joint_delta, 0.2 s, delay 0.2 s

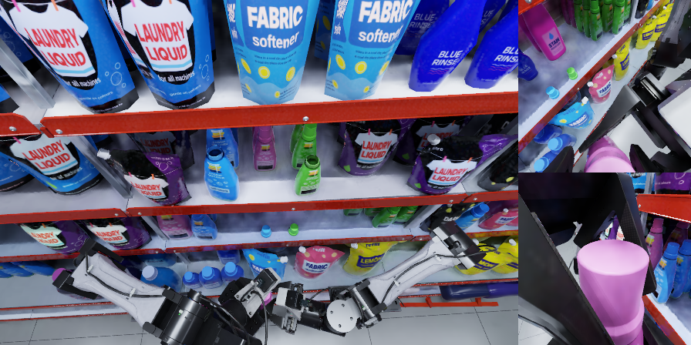R joints 115 51 23 24 42 2, -27 6 251, 30 95 -6, 95 -30 1, 50. L joints -117 77 83 -70 -44 -55, -20 1 288, 48 -59 -64, -78 -63 -1, 49. Camera -136 -3 969, 54 1 -84, -3 -100 -3

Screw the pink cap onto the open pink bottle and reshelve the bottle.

R504498491487530516458 L497503510497488487501
